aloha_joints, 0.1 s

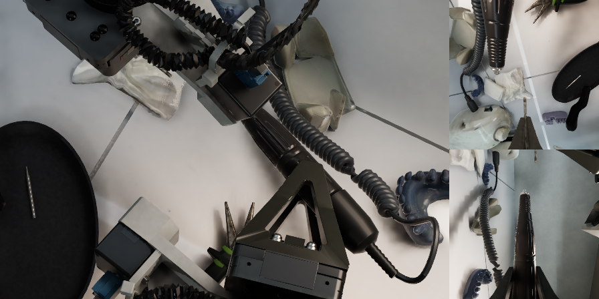R joints 79 111 24 75 64 -77, 211 -15 107, 96 25 -9, 10 -1 100, 23. L joints -37 97 77 -69 -1 68, 245 129 124, 2 0 -100, -97 25 -2, 1. Camera -24 -77 753, 34 17 -93, 47 -88 1
[-0.643, 1.686, 1.341, -1.212, -0.013, 1.182, 0.01, 1.381, 1.932, 0.413, 1.306, 1.118, -1.349, 0.24]

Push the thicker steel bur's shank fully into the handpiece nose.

[-0.675, 1.724, 1.348, -1.201, -0.010, 1.132, 0.00, 1.392, 1.935, 0.384, 1.331, 1.158, -1.350, 0.00]
